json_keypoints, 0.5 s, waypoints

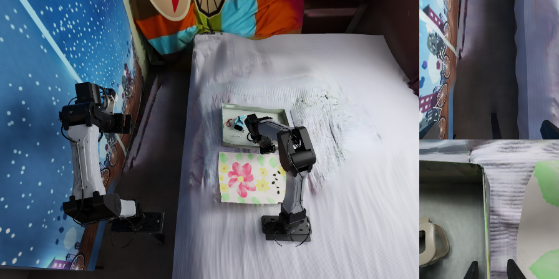R 355 -295 22, 10 -56 -82, -99 -2 -10, 29. L 275 351 311, 49 -1 -87, -1 -100 0, 95. Camera -196 5 981, 53 1 -85, 2 -100 0
{"right": {"points": [342.9, -227.0, 120.5, 378.8, -294.2, 24.7, 330.3, -295.3, 19.6]}, "left": {"points": [217.1, 352.0, 415.4, 274.9, 294.0, 310.7, 275.9, 408.6, 310.4]}}

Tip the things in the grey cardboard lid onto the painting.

{"right": {"points": [344.3, -226.3, 118.2, 366.5, -293.8, 21.0, 346.6, -294.2, 18.8]}}
